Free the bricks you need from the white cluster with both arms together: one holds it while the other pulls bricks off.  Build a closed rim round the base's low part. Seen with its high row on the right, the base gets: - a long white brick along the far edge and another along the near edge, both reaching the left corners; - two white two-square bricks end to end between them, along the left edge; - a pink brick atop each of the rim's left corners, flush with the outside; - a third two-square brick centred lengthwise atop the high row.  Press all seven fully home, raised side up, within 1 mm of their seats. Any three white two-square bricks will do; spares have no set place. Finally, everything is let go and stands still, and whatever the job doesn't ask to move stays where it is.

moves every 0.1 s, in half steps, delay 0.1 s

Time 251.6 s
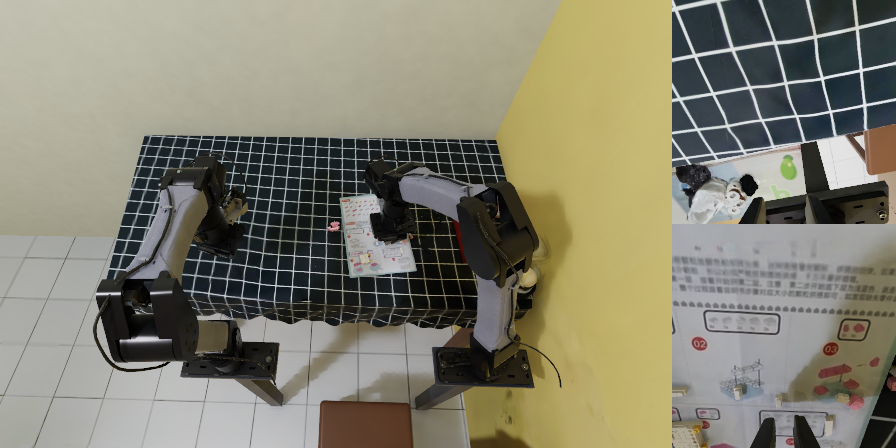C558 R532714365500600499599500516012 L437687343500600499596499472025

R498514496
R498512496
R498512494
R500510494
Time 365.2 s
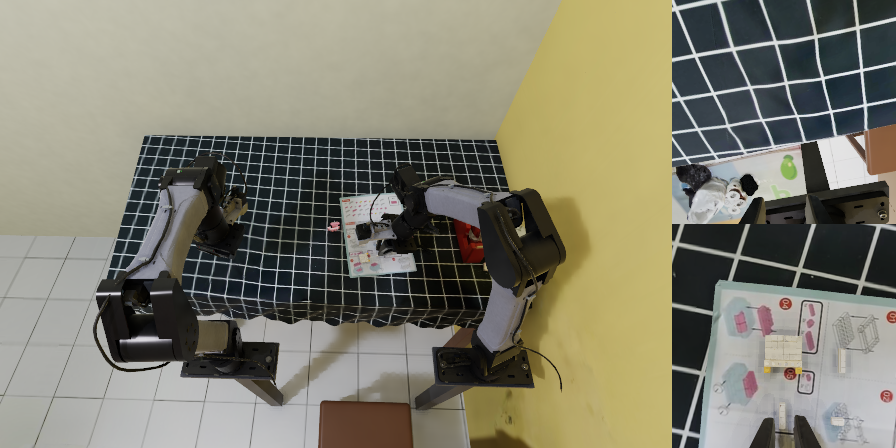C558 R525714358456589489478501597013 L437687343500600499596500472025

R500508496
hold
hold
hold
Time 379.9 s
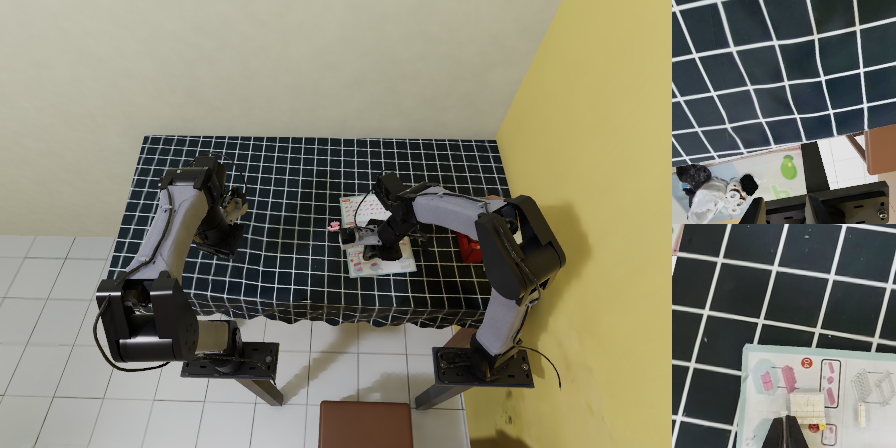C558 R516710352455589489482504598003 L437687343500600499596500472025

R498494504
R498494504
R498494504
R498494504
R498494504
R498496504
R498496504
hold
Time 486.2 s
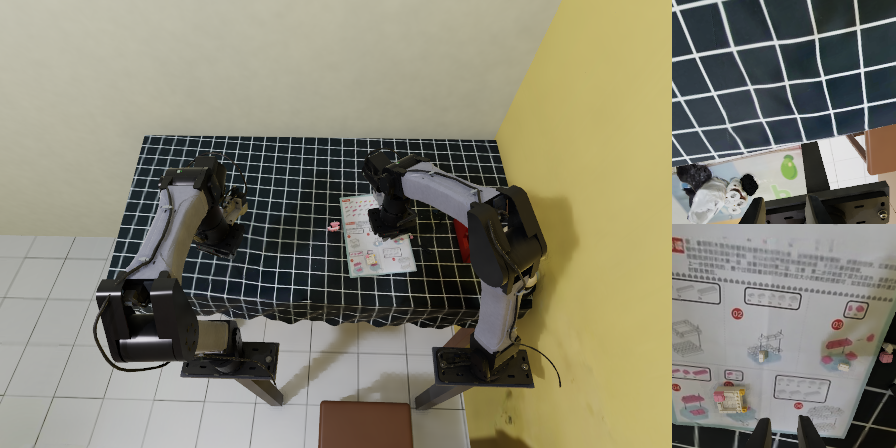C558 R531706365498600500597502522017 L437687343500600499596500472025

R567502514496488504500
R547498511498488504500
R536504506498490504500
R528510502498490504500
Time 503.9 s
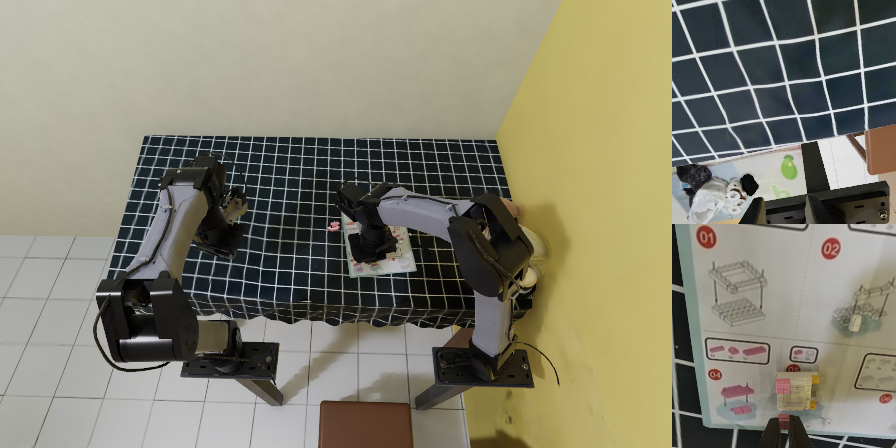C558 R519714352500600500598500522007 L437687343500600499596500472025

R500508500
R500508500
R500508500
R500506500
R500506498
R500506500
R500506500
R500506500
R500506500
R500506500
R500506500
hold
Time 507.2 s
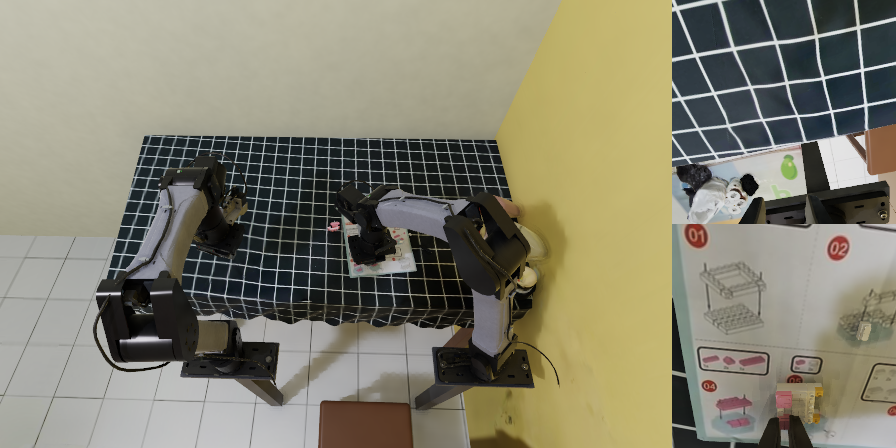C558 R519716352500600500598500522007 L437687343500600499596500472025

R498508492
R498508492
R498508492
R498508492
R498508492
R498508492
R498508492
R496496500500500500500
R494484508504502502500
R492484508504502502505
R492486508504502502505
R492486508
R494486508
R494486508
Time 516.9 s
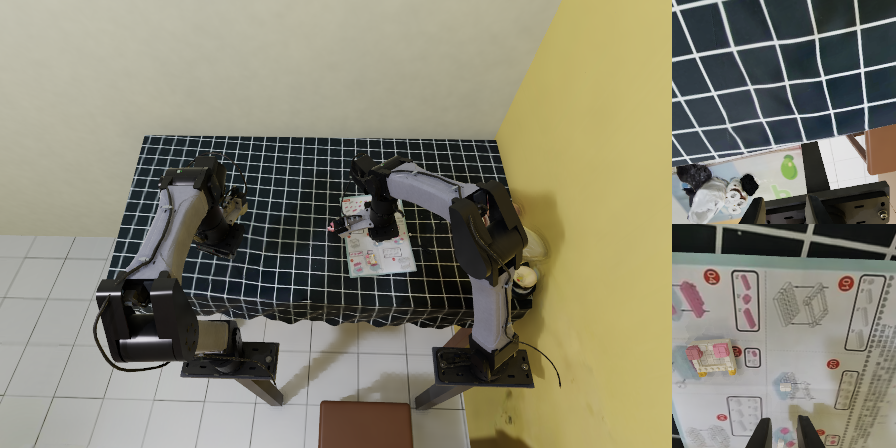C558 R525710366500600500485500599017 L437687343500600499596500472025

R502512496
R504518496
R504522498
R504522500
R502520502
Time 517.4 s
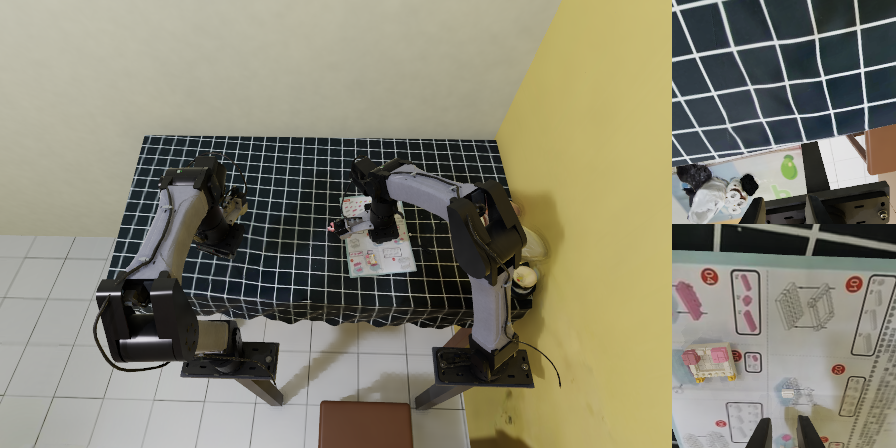C558 R525712366501600499485501599017 L437687343500600499596500472025

R502518500
R502514500
R502514500
R500512500
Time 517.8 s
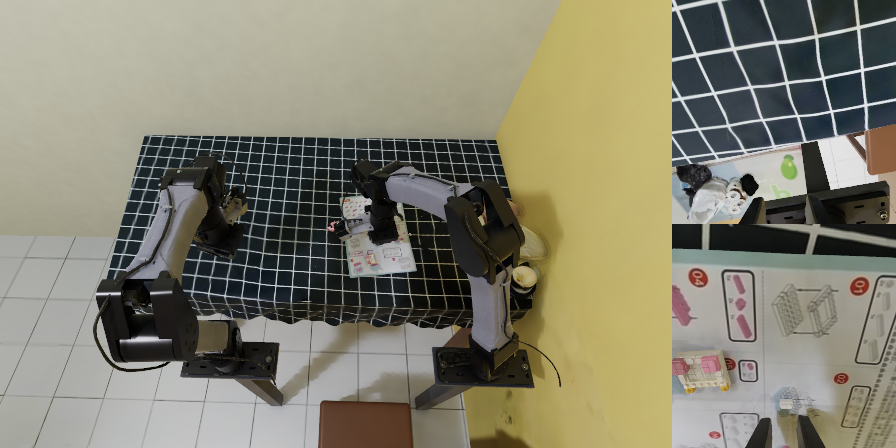C558 R525714366501600499485501599017 L437687343500600499596500472025

R502512498
R502508498
R502506498
R502504498
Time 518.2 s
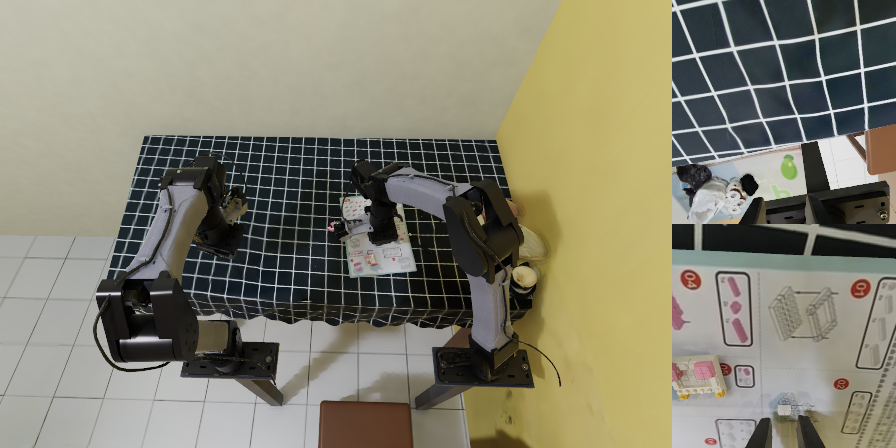C558 R525715367501600499485501599017 L437687343500600499596500472025

R502504498
R502504498
R502504498
R502504498
R502504498
R502502498
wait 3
R500502498
R500504498
R500506498
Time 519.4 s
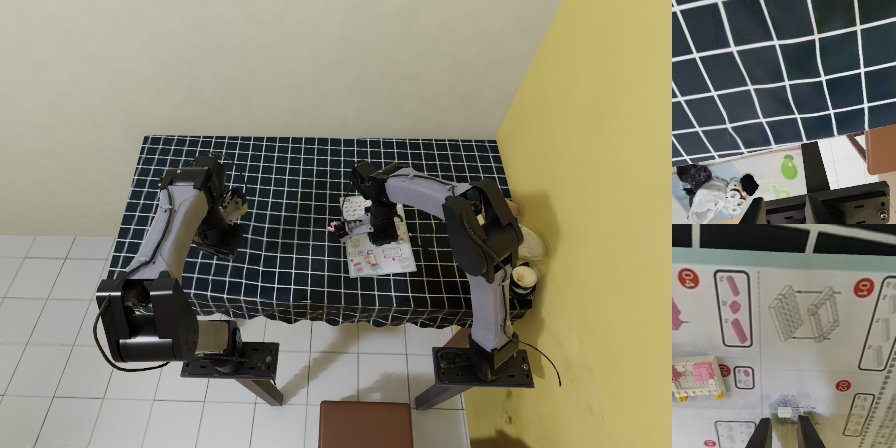C558 R525716366501600499485501599017 L437687343500600499596500472025

R500506500
R498506500
R498504502
R498504502
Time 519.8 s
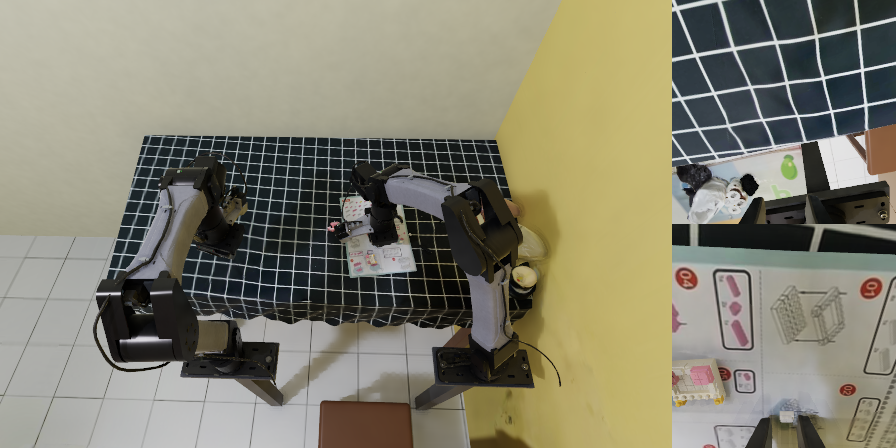C558 R526717366501600499485501599017 L437687343500600499596500472025

R498504500
hold
hold
hold
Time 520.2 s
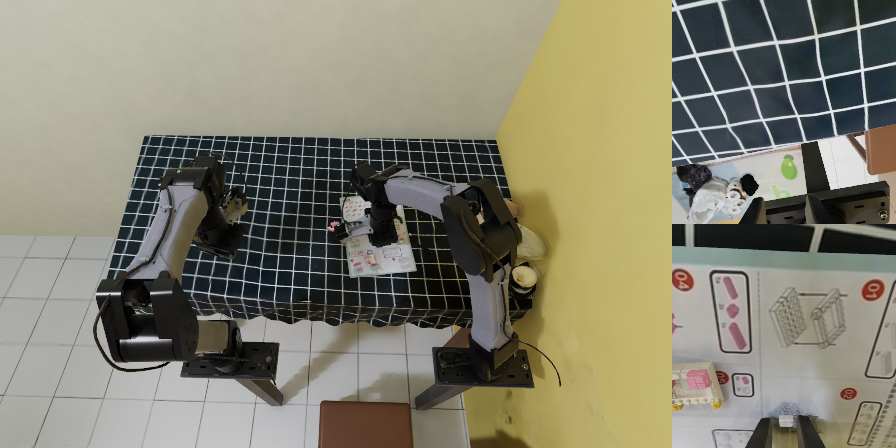C558 R526717366501600499485501599017 L437687343500600499596500472025

hold
R500500500500498500490
R500498500500498500490
hold
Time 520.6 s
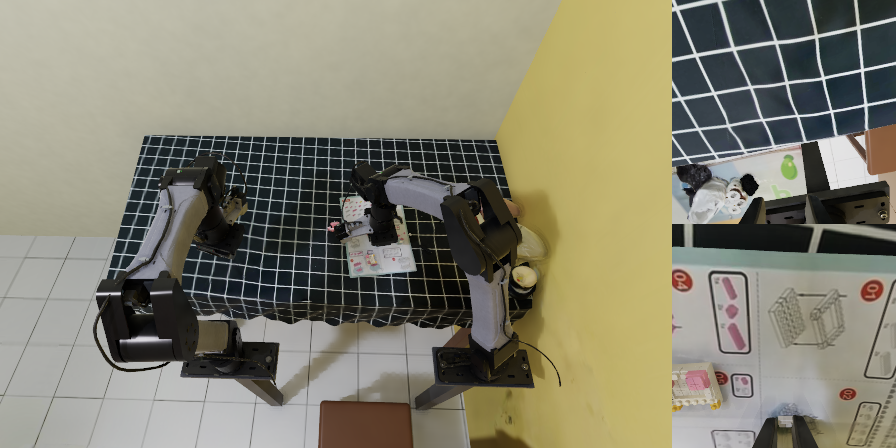C558 R525717366501600499485501599009 L437687343500600499596500472025

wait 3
R500464500
R500430500
R495424480500496500500
R490428467502494502500
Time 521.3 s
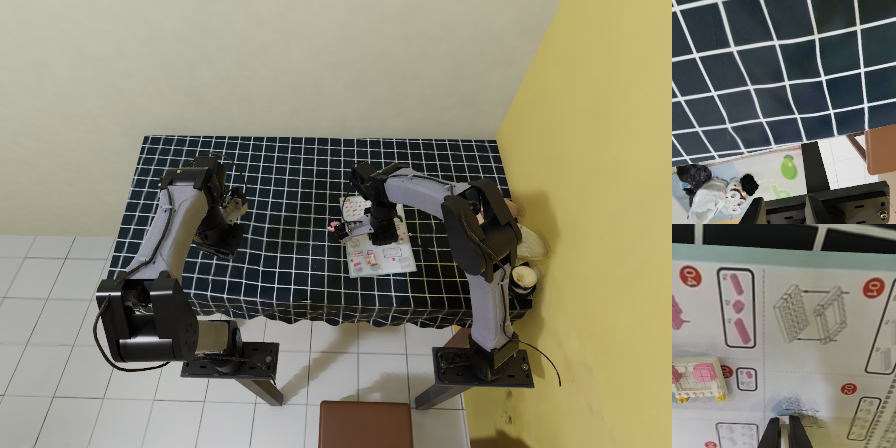C558 R526716366501600498484502599006 L437687343500600499596500472025

R491438453500492502500
R492448457500492502500
R493464455500494500500
R496476458500494500500
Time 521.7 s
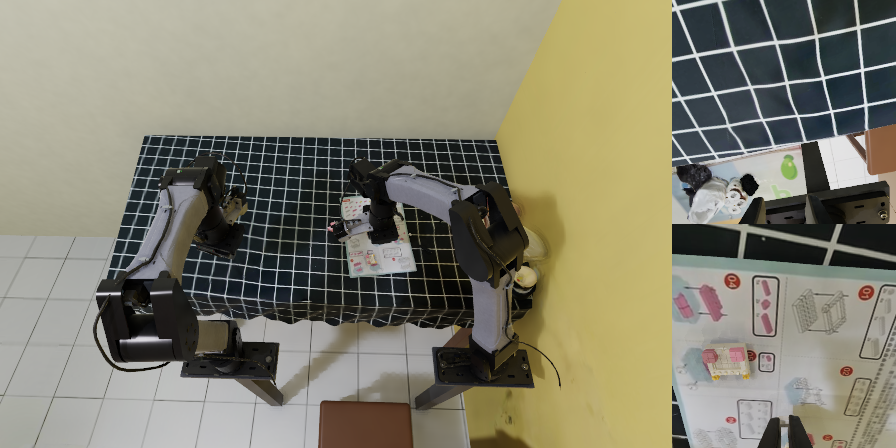C558 R524711364501600499482501598006 L437687343500600499596500472025

R496480460
R492476467
R489474475504498504500
R487472481506498506500
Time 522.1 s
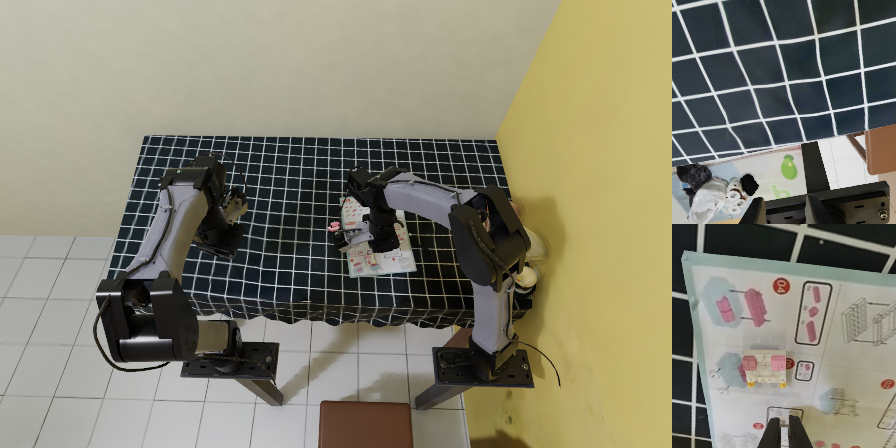C558 R525712358503600496479505598006 L437687343500600499596500472025

R487474481508498506500
R485474485508498508500
R484472491508500508500
R484470497508502508500
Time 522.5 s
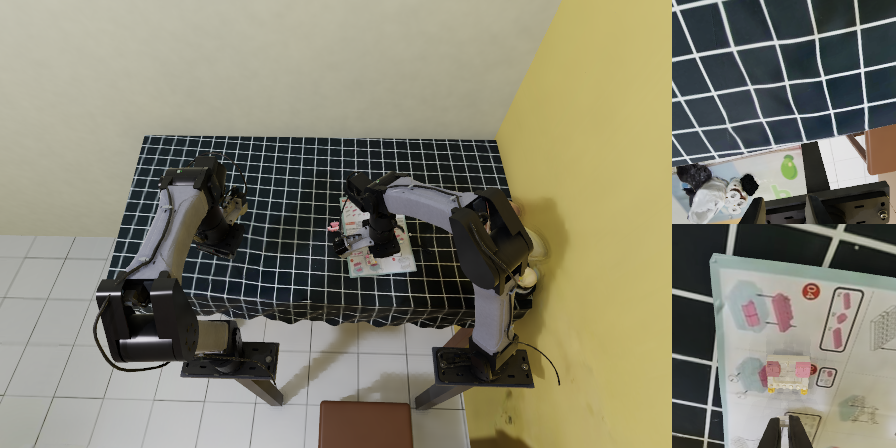C558 R525713355504600495477506597006 L437687343500600499596500472025

R484470499508502508500
R486470499508502508500
R486470499508502508500
R486470497508502508500
R486470497508502508500
R486470497508502508500
R486470499508502508500
R486468499508502508500
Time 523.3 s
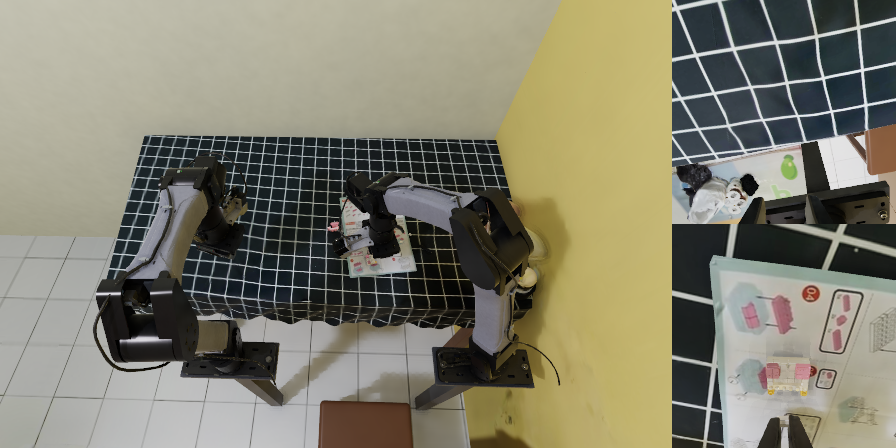C558 R525713355504600495477505597006 L437687343500600499596500472025

R486468497508502506500
R486468497508502506500
R486468497508502506500
R486470499508502506500
R486470499508502506500
R490472499506502506500
R492478500504502506500
R492480500504502504500
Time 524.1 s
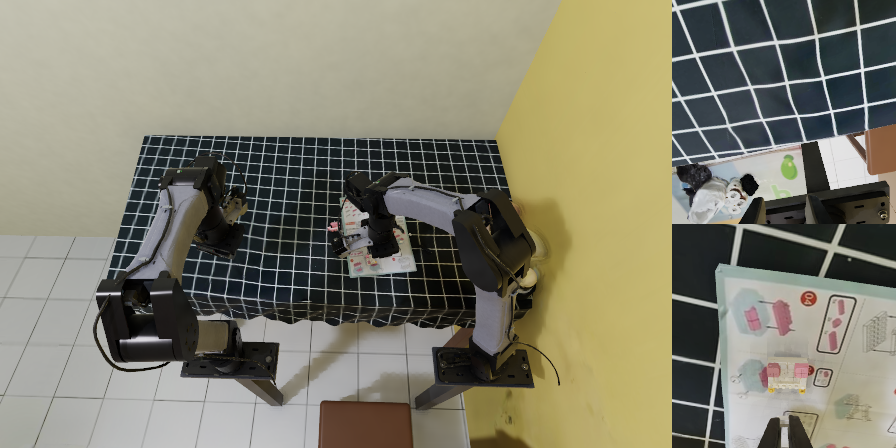C558 R524711355503600497476504597006 L437687343500600499596500472025

R492480500504502504500
R492480500504502504500
R492480500504502504500
R492480500504502504500
R494482500504502504500
R494486500
R498492500
hold
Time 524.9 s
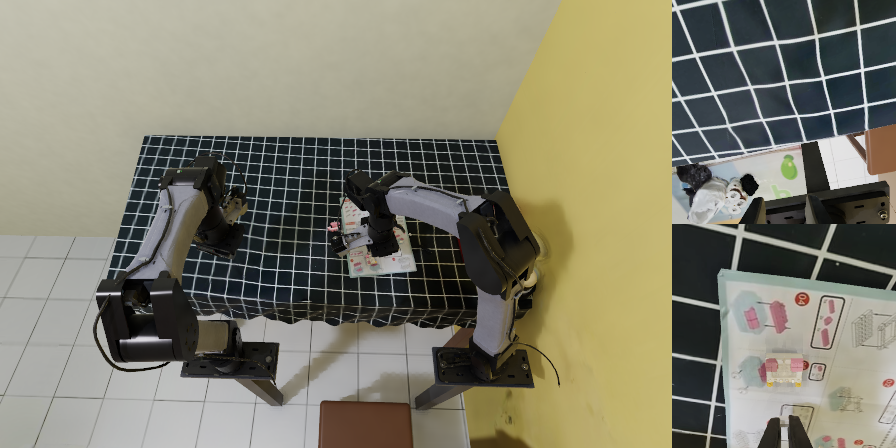C558 R523709355501600499477501597006 L437687343500600499596500472025

hold
R498504498
R496510498
R496516498
R494520498
R494524498
R496528498
R496528498
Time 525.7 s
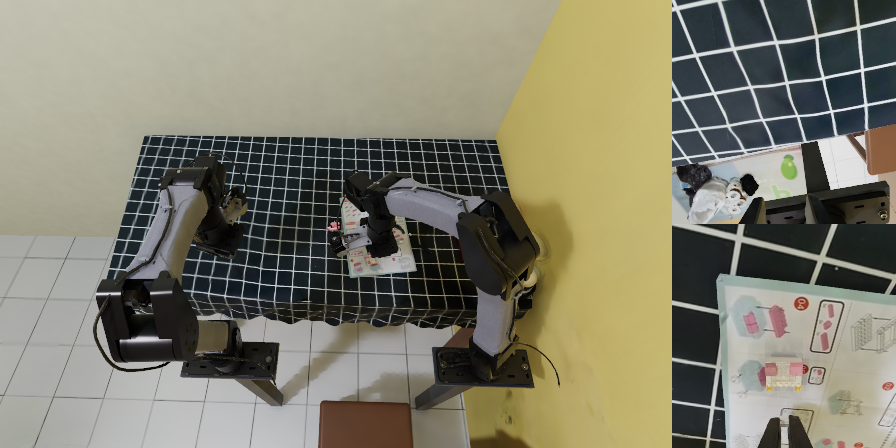C558 R523710355501600499477501597006 L437687343500600499596500472025

R498528498
R498528498
R498528498
R498526498
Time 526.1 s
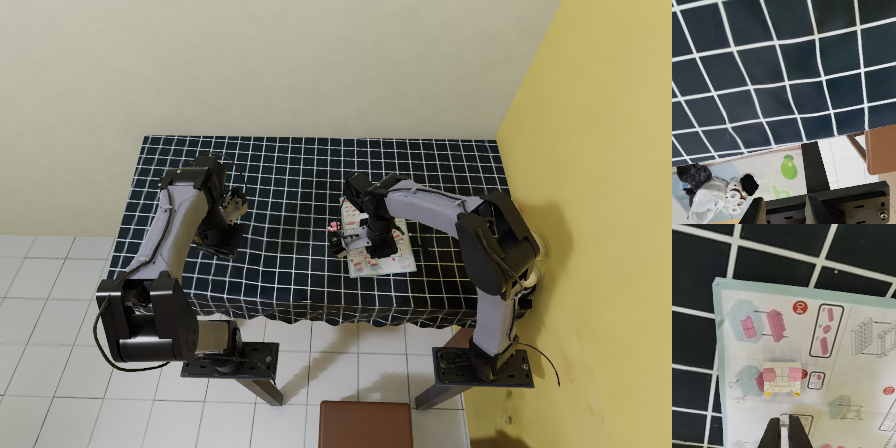C558 R523711355500600500477500597006 L437687343500600499596500472025

R500526498
R500526496
R500526496
R500526496
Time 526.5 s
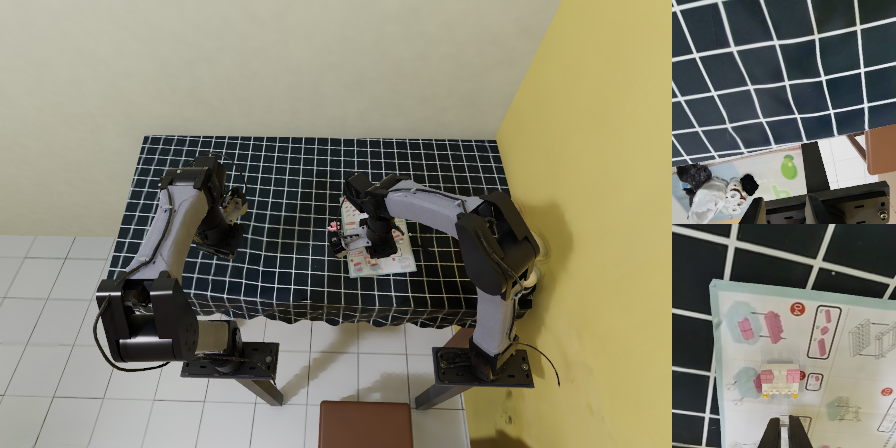C558 R522711355500600501477499597006 L437687343500600499596500472025

R500524496
R500526494
R500526496
R500526496
R500524496
R502524496
R502524496
R500526496
R502526496
R502526496
R502524496
R502526494
R502526494
R500524496
R500524496
R500524496
R500524496
R500524496
R500524496
R500524496
R500524496
R500522496
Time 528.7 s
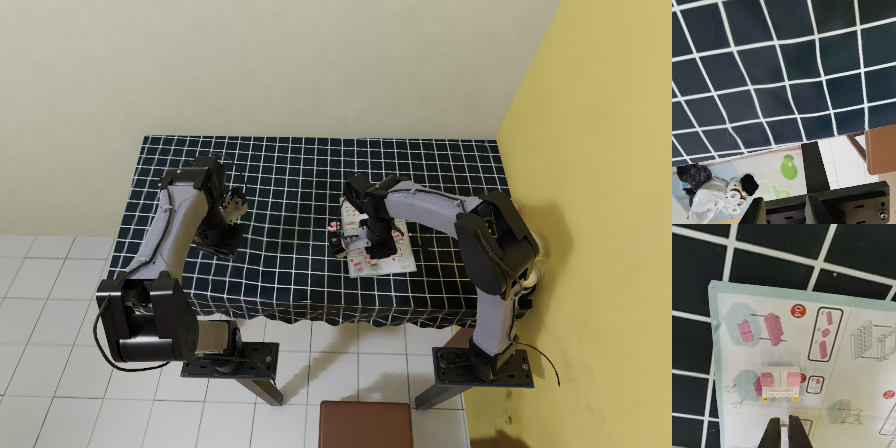C558 R522712355500600500477500597006 L437687343500600499596500472025

R500516496
R500508498
R500508498
R500508498498502500500
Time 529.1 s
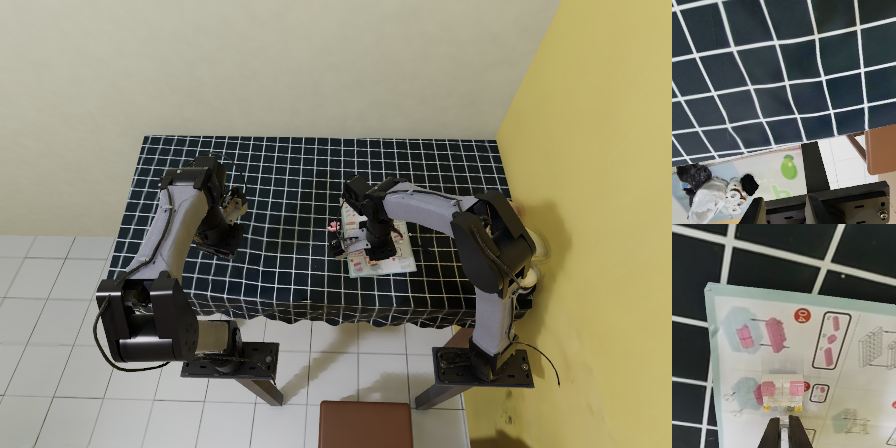C558 R522713355500600500477500597006 L437687343500600499596500472025

R502508498
R502508498
R502506498
R500506498
R500506498
R500506498
R500506498
R502506498
R502506498
R500504498
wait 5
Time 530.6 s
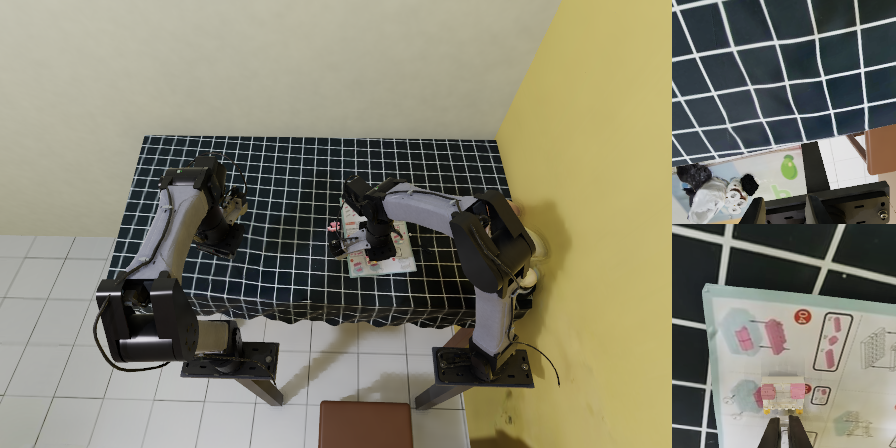C558 R522714355501600499478501598006 L437687343500600499596500472025

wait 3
R500502500
hold
R500504500
hold
R500504500
R500504500
R500506500
R500506500
R500506500
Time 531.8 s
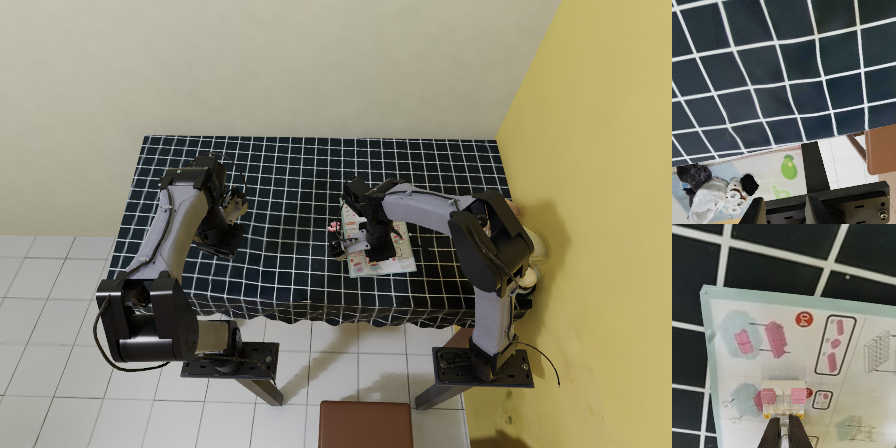C558 R522715355501600499478501598006 L437687343500600499596500472025

hold
hold
hold
hold
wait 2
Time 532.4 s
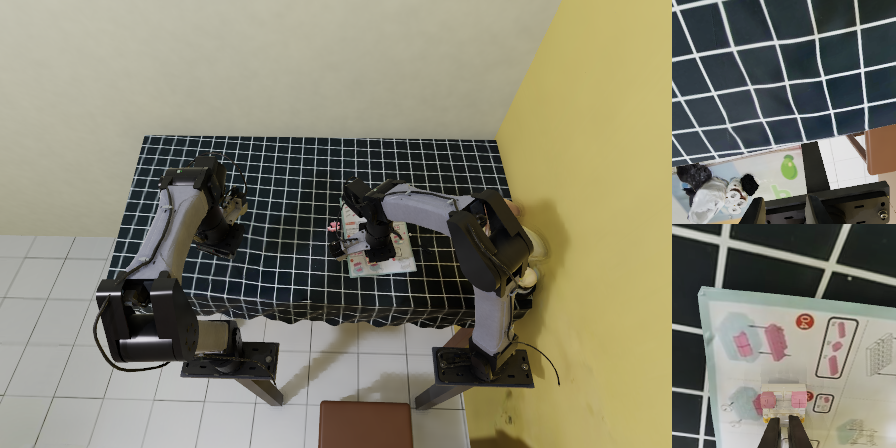C558 R522716355501600499478501598006 L437687343500600499596500472025

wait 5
R504502502
R506504504502500498500
R508506504
R510506505502500496500
R510506505
R508506504
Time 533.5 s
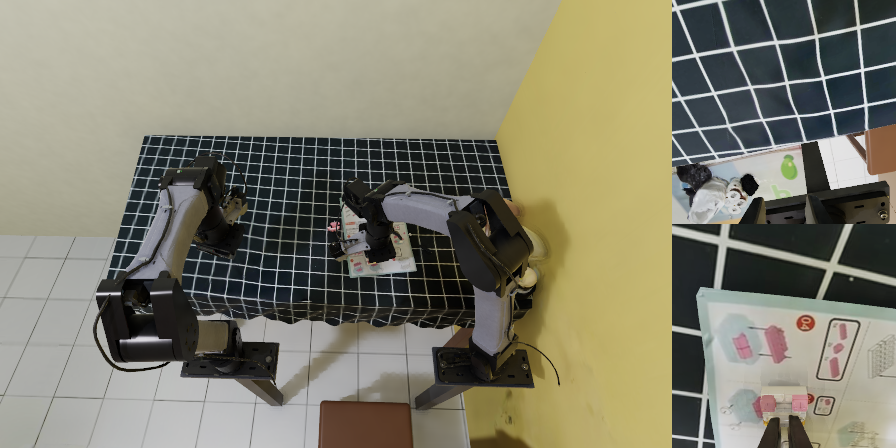C558 R522716355500600499478501598006 L437687343500600499596500472025

R508506502
R508506502
R508506502
R508506502
R510506503
R508506502
R502496504502500498500
R494484508504498502500
R494486508504498502505
R493486510504498504505
R493486512
R493486512
R493486512
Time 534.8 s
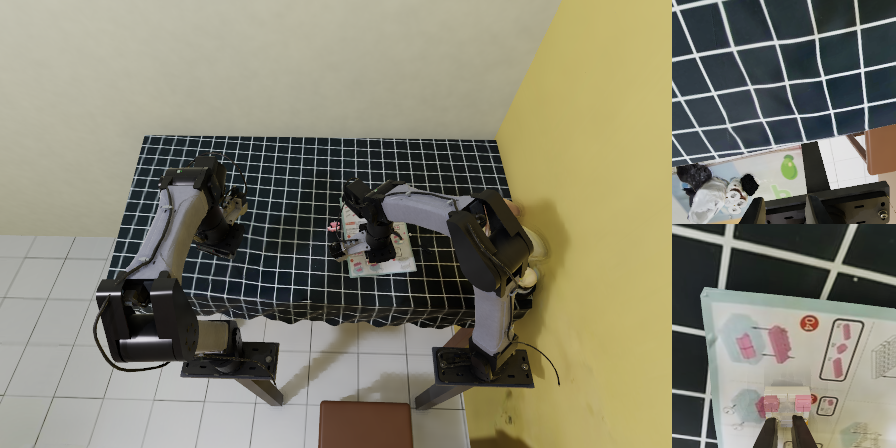C558 R522716354500600498478502598010 L437687343500600499596500472025

R493486512
R495458510504500502500
R498430506502500500500
R496430506
R498438506
R504454500
R506458498
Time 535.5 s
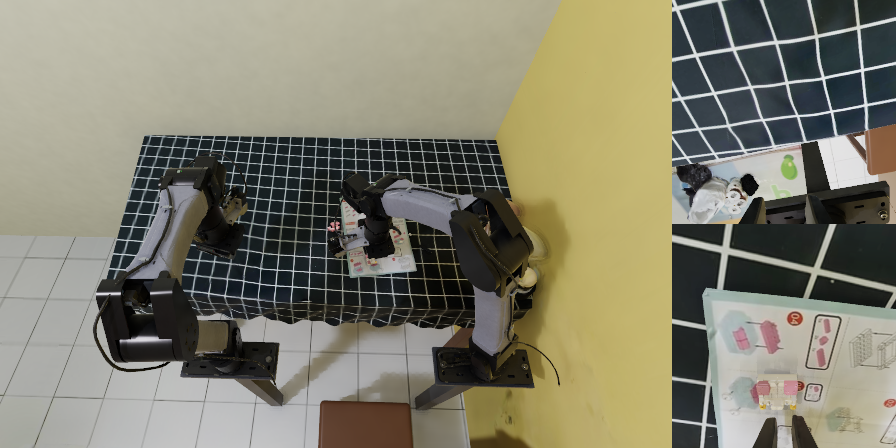C558 R522712355501600498478502598011 L437687343500600499596500472025

R502458502
R500458504
R500458504
R500458504
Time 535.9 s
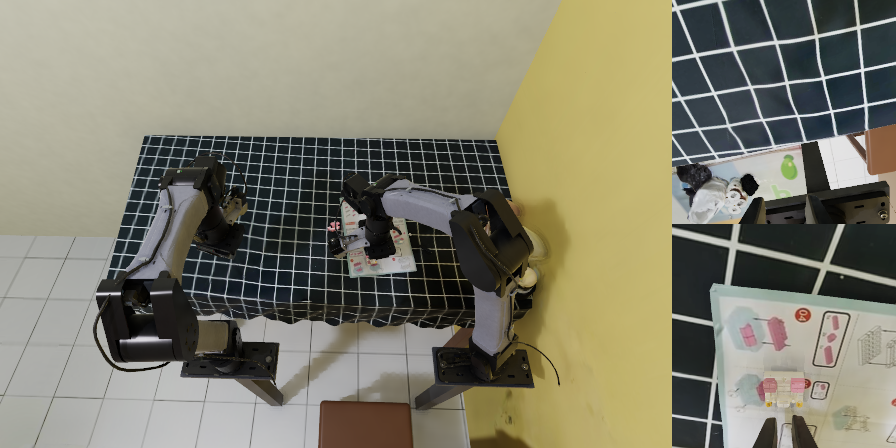C558 R522712355501600497478503598011 L437687343500600499596500472025

R500458504
R500458506
R500458506
R500458506
R500458504
R500458504
R500462504506498504500
R500464506506500504500
R500464506506498504500
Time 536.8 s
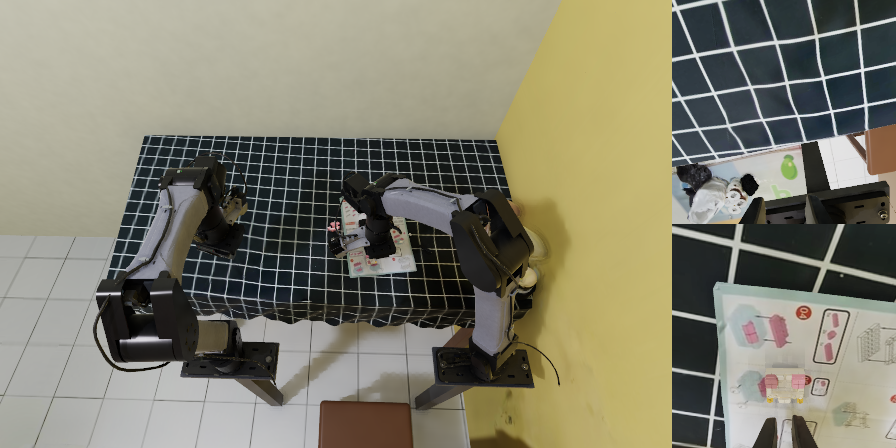C558 R522712355501600497478503598011 L437687343500600499596500472025

R498466504
R498468504
R498468504
R498468504
R498468504
R498468504
R498470504
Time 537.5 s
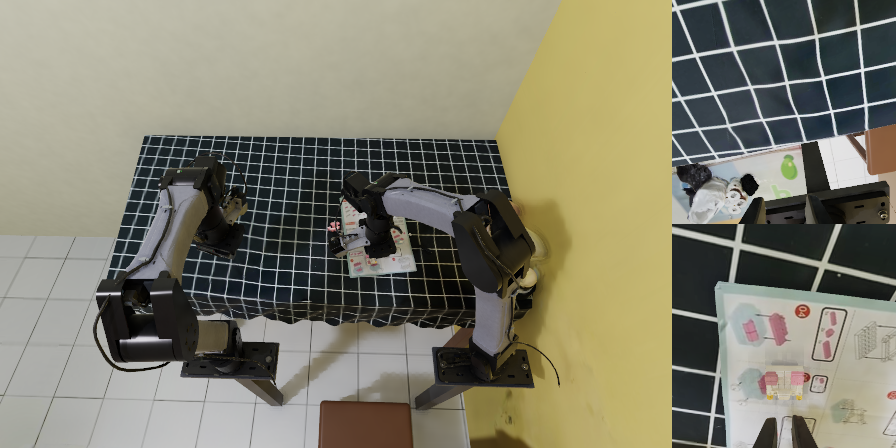C558 R522710355501600498478502598011 L437687343500600499596500472025

R500480504
R500492502
hold
hold
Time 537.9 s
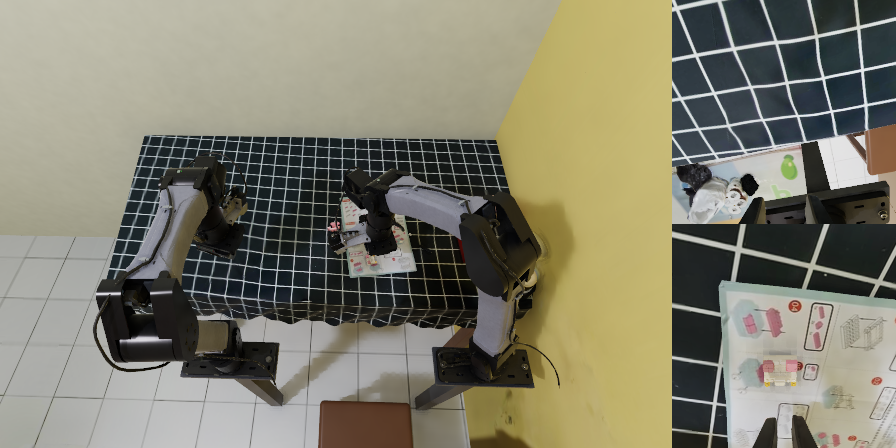C558 R522707355499600500478500598011 L437687343500600499596500472025

hold
hold
R518476503500500498539
R536452506498500498539
R560448509500500498519
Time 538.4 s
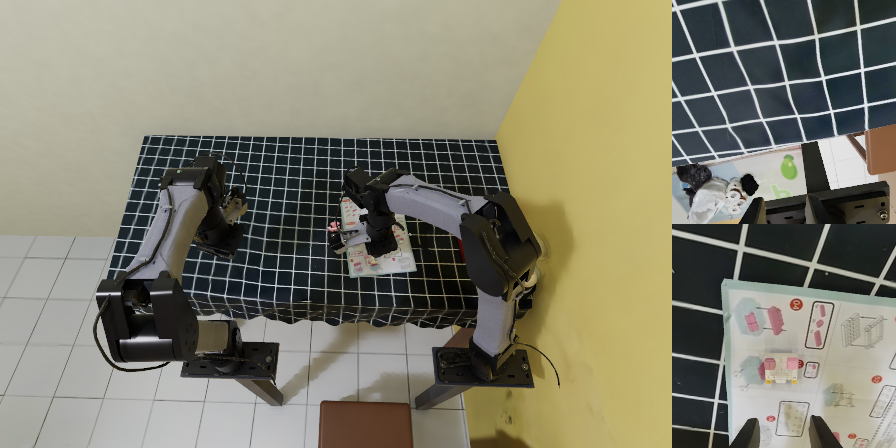C558 R522706355500600499478501597040 L437687343500600499596500472025

R570456510
R568474504
R546494495496496496500
R541510488492496496500
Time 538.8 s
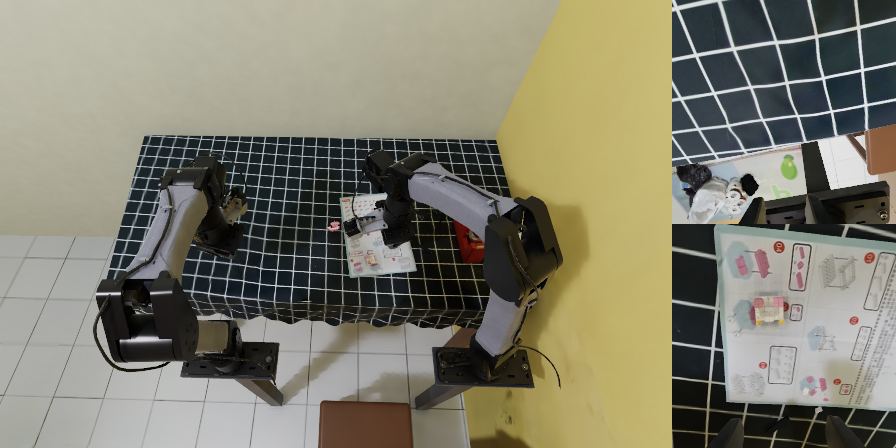C558 R531697359498600502480497598049 L437687343500600499596500472025

R539518486492496496500
R543518488494498496500
R539516488494498496500
R531514490
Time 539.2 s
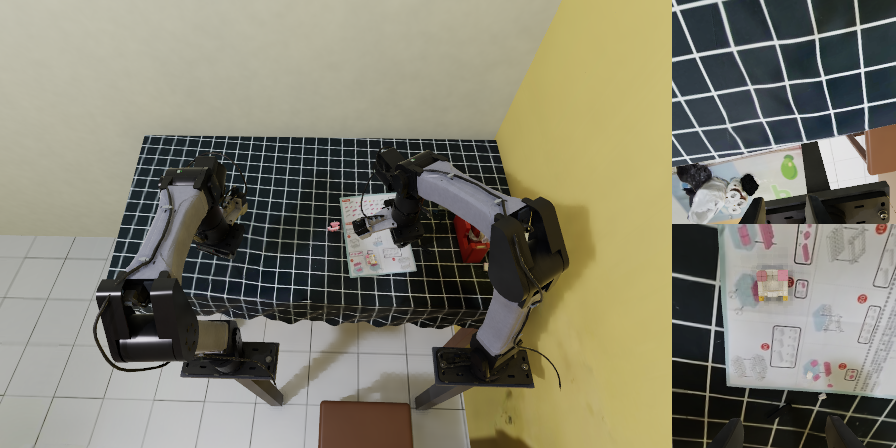C558 R536697359499600501479499598049 L437687343500600499596500472025

R529514490
R529516490
R531514490
R525514489
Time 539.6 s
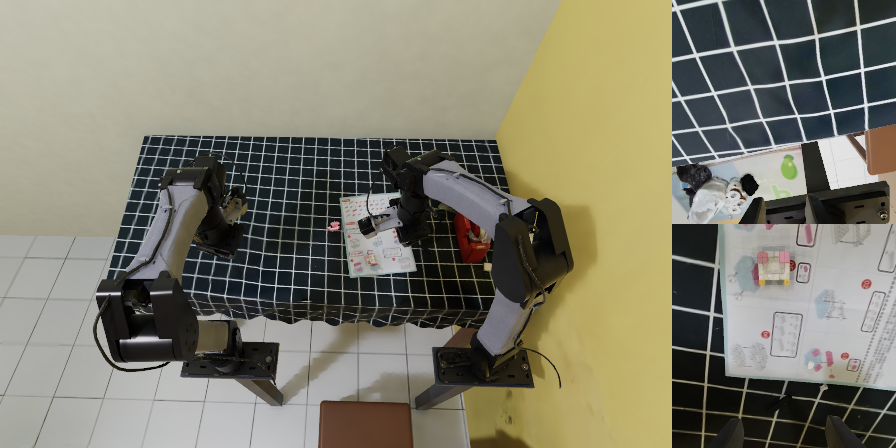C558 R539697360499600501478499598049 L437687343500600499596500472025

R519514487
R513514487
R513516487
R513516487
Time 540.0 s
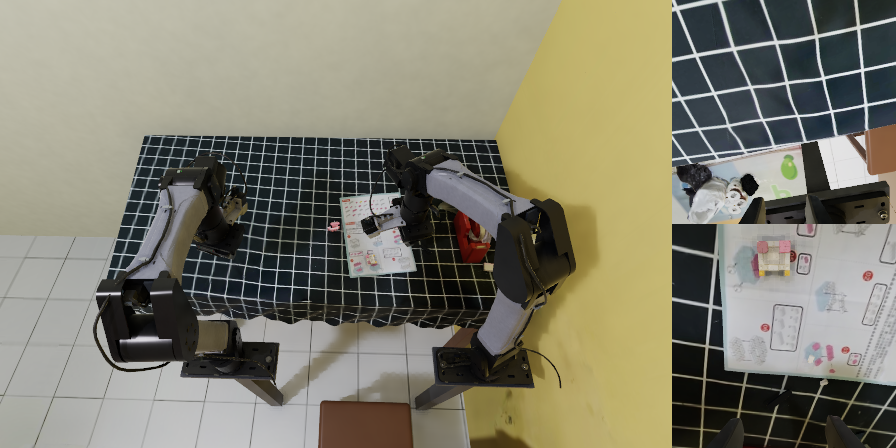C558 R540697360499600501478499597049 L437687343500600499596500472025

R511516487
R511516487
R511514487
R511514487
R511514487
R511514487
R511514487
R509512490
R506508496
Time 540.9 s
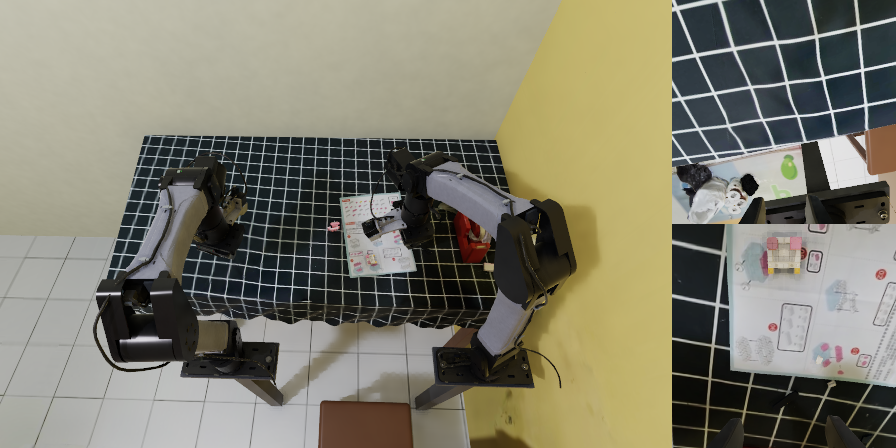C558 R541698359500600499478501597049 L437687343500600499596500472025

R504504500
hold
hold
hold
hold
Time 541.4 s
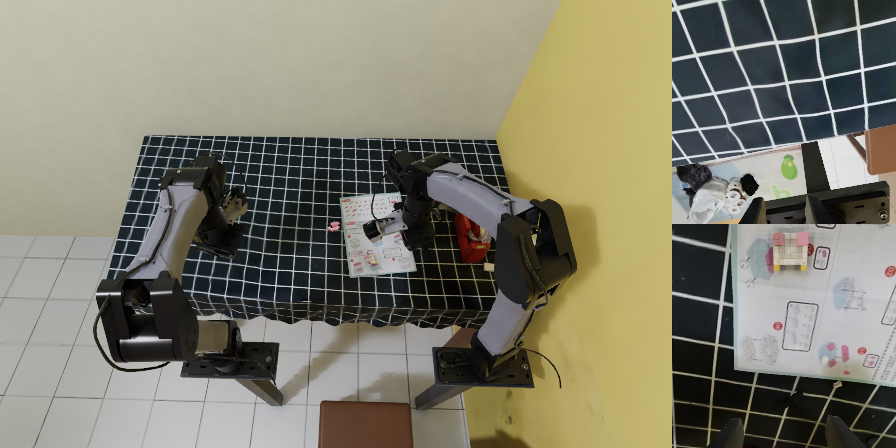C558 R542699358500600498478502597049 L437687343500600499596500472025

hold
R500500504
R498500504
R498500504
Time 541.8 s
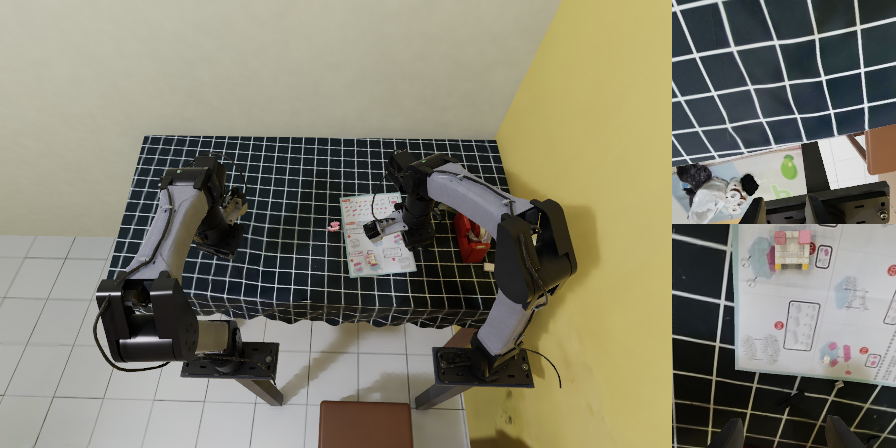C558 R542699358500600498478502597049 L437687343500600499596500472025

R498500504
R498500504
R498500504
R498500504
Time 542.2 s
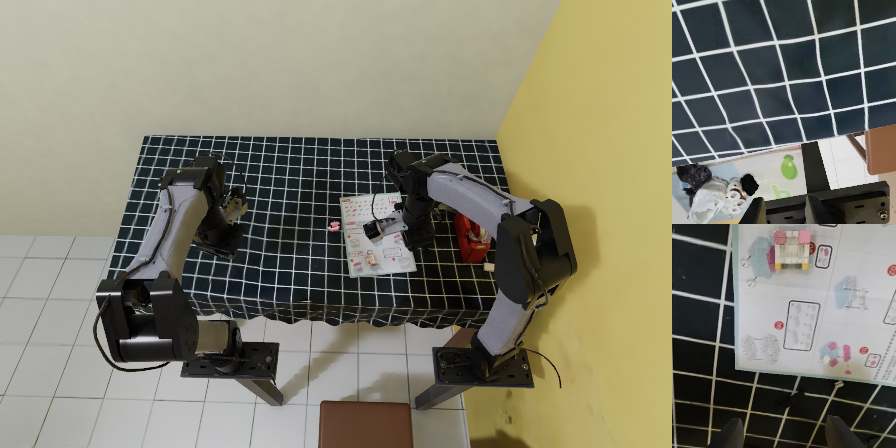C558 R542699358500600498478502597049 L437687343500600499596500472025

R498500504
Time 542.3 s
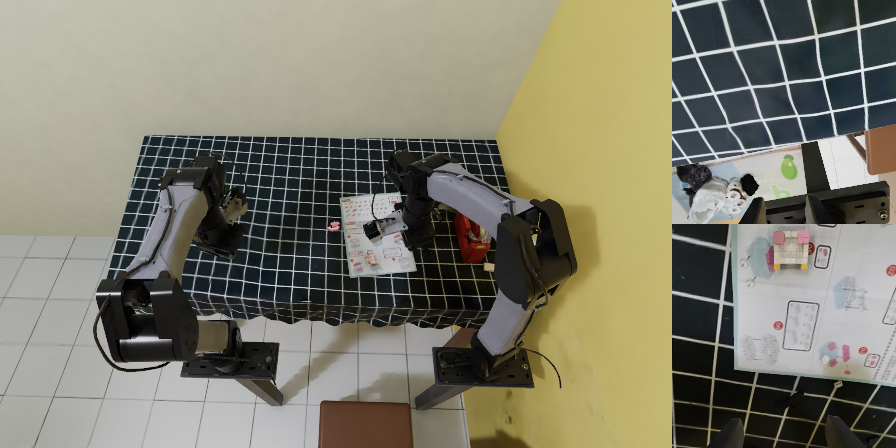C558 R542699358500600498478502597049 L437687343500600499596500472025

done
